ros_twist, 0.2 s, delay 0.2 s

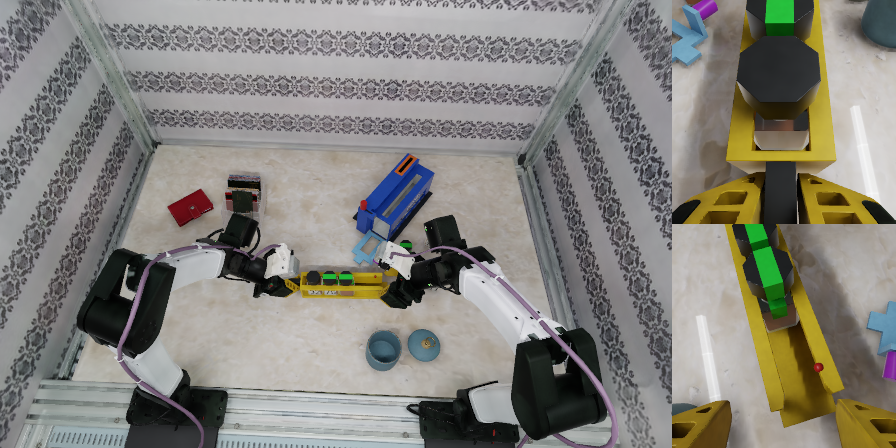R 255 -127 120, 12 65 -75, 96 -28 -8, 50. L 269 79 64, -3 -81 -59, -100 0 4, 12. Camera -121 -27 954, 53 2 -85, 5 -100 1

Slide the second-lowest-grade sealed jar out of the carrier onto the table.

right_twist: {linear: {x: -0.003, y: -0.008, z: 0.006}, angular: {x: -0.01, y: 0.00, z: -0.05}}
right_gripper: {position: 0.050}
left_twist: {linear: {x: 0.002, y: -0.004, z: -0.026}, angular: {x: 0.12, y: -0.01, z: 0.00}}
left_gripper: {position: 0.000}
